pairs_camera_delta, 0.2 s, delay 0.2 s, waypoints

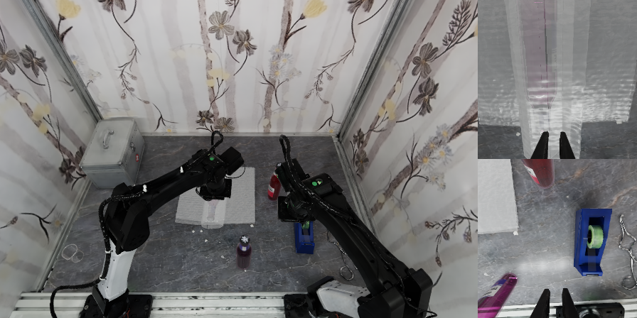R 160 173 760, 0 43 90, 100 5 -3, 14. L -77 133 886, -2 47 88, 100 6 -1, 12. Camera 883, 1 -63 -77

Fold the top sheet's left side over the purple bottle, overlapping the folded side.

R: position x=+0 y=+1 z=+0 rotation rx=+0.2 ry=-0.5 rz=-0.1 grip=-1 | L: position x=-2 y=-7 z=-2 rotation rx=-0.3 ry=+0.5 rz=-0.2 grip=-1
